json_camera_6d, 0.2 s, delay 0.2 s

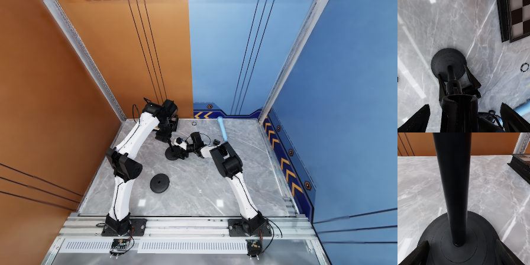R -159 124 896, -95 17 27, 5 -77 64, 78. L -180 15 772, -3 44 90, 33 -84 42, 86. Camera 796, 0 -64 -77
{"right": {"position": [-0.159, 0.124, 0.896], "rotation": [-0.319, -0.619, -0.718, 0.046, -0.767, 0.640], "gripper": 0.078}, "left": {"position": [-0.180, 0.015, 0.772], "rotation": [-0.943, -0.311, 0.118, 0.331, -0.844, 0.422], "gripper": 0.086}}

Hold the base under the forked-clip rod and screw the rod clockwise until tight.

{"right": {"position": [-0.158, 0.137, 0.906], "rotation": [-0.341, -0.637, -0.692, 0.036, -0.744, 0.667], "gripper": 0.079}, "left": {"position": [-0.181, 0.022, 0.775], "rotation": [-0.941, -0.325, 0.093, 0.331, -0.829, 0.451], "gripper": 0.086}}
